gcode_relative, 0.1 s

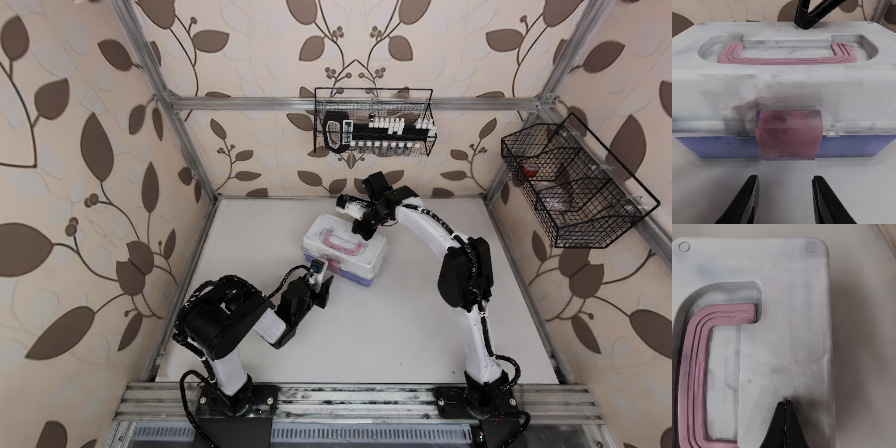R 460 -6 144, 25 46 -85, 89 -46 2, 0. L 325 88 80, 83 -45 -34, -48 -88 0, 37. Camera -127 45 885, 64 1 -77, 1 -100 -1

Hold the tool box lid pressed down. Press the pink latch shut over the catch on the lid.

T2 G91 G1 X0.0 Y0.0 Z0.0 A0.0 B0.0 C0.0 S22.7
